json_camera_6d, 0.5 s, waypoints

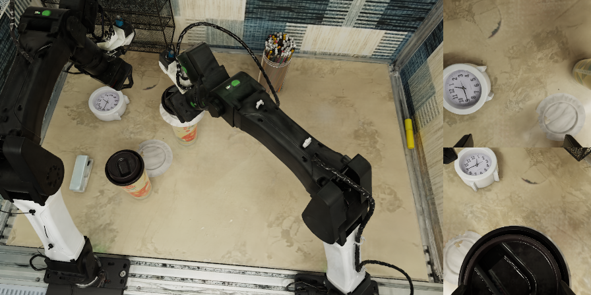R -95 -120 736, -49 -11 87, 70 -64 31, 65. L -258 -174 754, 16 14 98, 87 45 -21, 69. Camera 834, 1 -43 -90
{"right": {"position": [-0.095, -0.120, 0.736], "rotation": [-0.520, -0.759, -0.392, 0.701, -0.641, 0.313], "gripper": 0.065}, "left": {"position": [-0.258, -0.174, 0.754], "rotation": [0.473, -0.880, 0.051, 0.867, 0.454, -0.206], "gripper": 0.069}}

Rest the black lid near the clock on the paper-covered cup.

{"right": {"position": [-0.094, -0.110, 0.753], "rotation": [-0.532, -0.762, -0.370, 0.701, -0.641, 0.313], "gripper": 0.050}, "left": {"position": [-0.258, -0.173, 0.754], "rotation": [0.473, -0.880, 0.051, 0.867, 0.454, -0.206], "gripper": 0.070}}
